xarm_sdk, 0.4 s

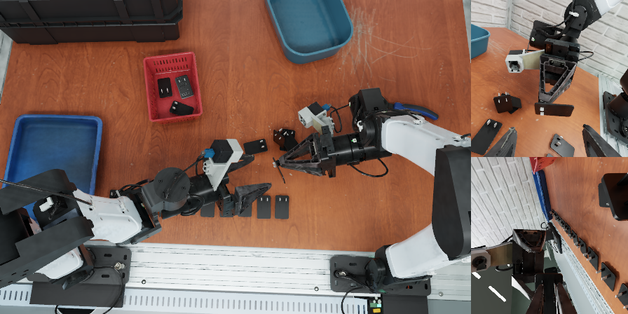R 210 -101 104, -18 96 -21, -20 -24 -95, 14. L 179 -41 119, 39 -90 -18, -84 -43 34, 63. Camera 8 4 855, 26 -1 -96, 4 -100 2
right.set_servo_cartesian([209.5, -101.5, 103.7, -102.4, 13.9, 7.5])
right.set_gripper_position(124)
left.set_servo_cartesian([178.8, -41.2, 118.7, 118.4, -67.3, -3.4])
left.set_gripper_position(571)

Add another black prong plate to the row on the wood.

right.set_servo_cartesian([207.7, -122.4, 104.7, -112.8, 9.8, 1.7])
right.set_gripper_position(56)
left.set_servo_cartesian([177.8, -0.5, 122.5, 135.3, -64.1, -16.3])
left.set_gripper_position(454)
